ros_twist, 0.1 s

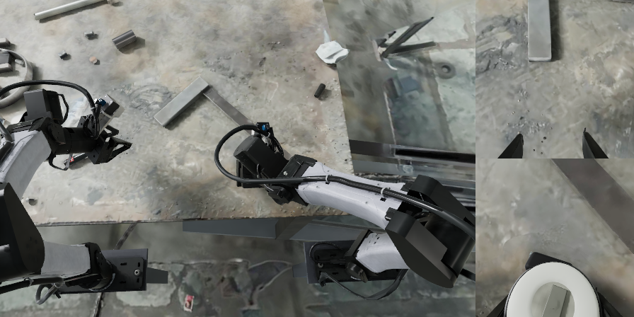R 231 -65 48, 40 23 -89, 8 -97 -22, 66. L 310 255 85, 33 -57 -75, -75 -64 15, 49. Camera -35 -13 881, 34 -2 -94, -4 -100 1

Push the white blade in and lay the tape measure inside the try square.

right_twist: {linear: {x: 0.017, y: 0.001, z: -0.021}, angular: {x: -0.16, y: -0.52, z: -0.04}}
right_gripper: {position: 0.055}
left_twist: {linear: {x: 0.007, y: 0.085, z: -0.003}, angular: {x: 0.14, y: -0.10, z: -0.29}}
left_gripper: {position: 0.050}
